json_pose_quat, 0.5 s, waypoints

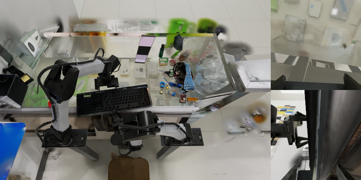R 137 57 9, 95 29 -8, -7 -3 -100, 61. L 309 114 16, 4 5 -100, 16 -99 -4, 92. Camera -196 -37 890, 49 -2 -87, -1 -100 2
{"right": {"position": [0.137, 0.057, 0.009], "rotation": [0.543, -0.592, 0.435, -0.407], "gripper": 0.061}, "left": {"position": [0.309, 0.114, 0.016], "rotation": [0.024, -0.996, -0.082, -0.022], "gripper": 0.092}}

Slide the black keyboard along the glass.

{"right": {"position": [0.138, 0.056, 0.008], "rotation": [0.542, -0.593, 0.435, -0.408]}, "left": {"position": [0.278, 0.117, 0.021], "rotation": [0.007, -0.996, -0.085, 0.005]}}
